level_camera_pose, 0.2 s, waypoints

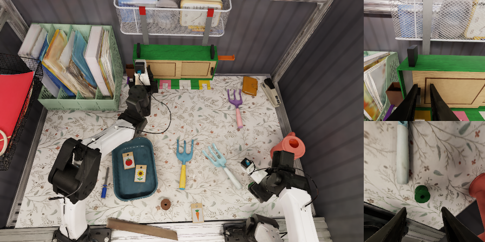R 345 834 163, 4 99 16, 73 -14 66, 63. L -107 643 556, -3 -4 100, 100 -3 3, 26. Camera 908, 5 89 46, 100 -5 0
R586708291504599516573486566063 L473661389497496600600497503026

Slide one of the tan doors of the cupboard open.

R586708291504599517573486566063 L482666390498499600600499502026
